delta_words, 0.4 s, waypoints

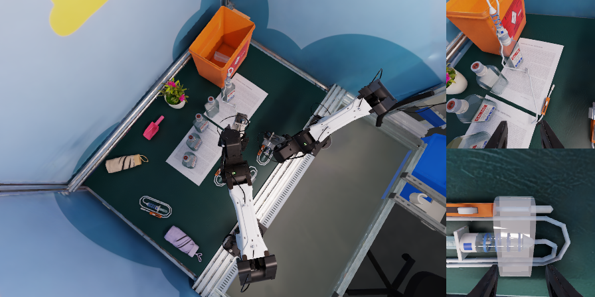R 275 920 172, -16 98 13, 54 -2 84, 48. L 42 712 210, 6 61 79, 97 15 -19, 36. Camera 941, 0 98 18, 100 0 0

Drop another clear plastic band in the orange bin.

R left 8 down 7 near 3 tipnear 1 tipleft 1 close 27 L open 1
